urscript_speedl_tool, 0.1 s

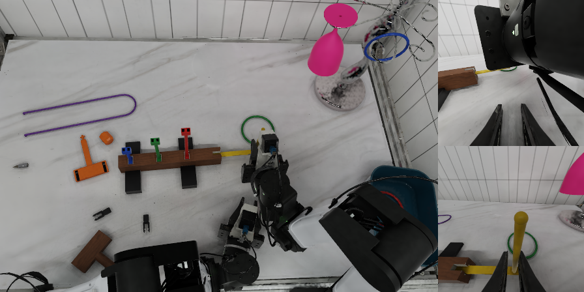R 142 753 364, -12 21 97, 99 1 12, 17. L 122 811 229, 26 8 96, 97 -1 -26, 27. Camera 849, 6 90 42, 100 -6 0

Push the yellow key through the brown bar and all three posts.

speedl(in_tool([0.004, 0.000, -0.001, -0.02, 0.00, 0.03]), a=5) # right
rq_move(210) # right
speedl(in_tool([0.000, 0.000, 0.000, 0.00, 0.00, 0.00]), a=5) # left
rq_move(180) # left
